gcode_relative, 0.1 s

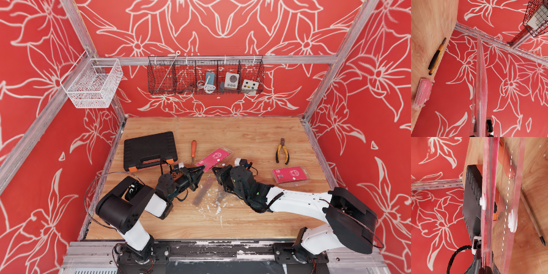R 281 21 158, 72 59 -37, -28 -25 -93, 0. L 297 76 138, 65 -76 -2, 29 22 93, 9. Camera -133 58 875, 64 0 -77, 0 -100 -1

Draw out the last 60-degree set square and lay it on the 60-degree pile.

T1 G91 G1 X1.1 Y-0.3 Z2.2 A-0.5 B0.5 C-0.3 S0.0
T2 G91 G1 X-0.8 Y-0.9 Z0.5 A-0.4 B0.3 C-0.1 S5.4
